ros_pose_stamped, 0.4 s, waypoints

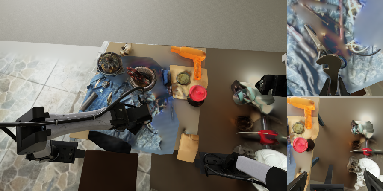R 274 -451 303, 44 -1 -90, -1 -100 0, 92. L 154 29 58, 13 -16 -98, -55 -83 7, 12. Camera -4 -24 858, 35 3 -94, 8 -100 0
right_pose: {position: {x: 0.2739, y: -0.4514, z: 0.3030}, orientation: {x: 0.974, y: -0.006, z: 0.227, w: 0.002}}
right_gripper: {position: 0.0918}
left_pose: {position: {x: 0.1540, y: 0.0291, z: 0.0582}, orientation: {x: 0.954, y: -0.281, z: 0.086, w: 0.060}}
left_gripper: {position: 0.0124}

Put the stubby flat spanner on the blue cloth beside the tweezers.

right_pose: {position: {x: 0.2740, y: -0.4512, z: 0.3032}, orientation: {x: 0.974, y: -0.006, z: 0.228, w: 0.001}}
left_pose: {position: {x: 0.1641, y: -0.0570, z: 0.0422}, orientation: {x: 0.983, y: -0.151, z: 0.098, w: 0.040}}
left_gripper: {position: 0.0000}
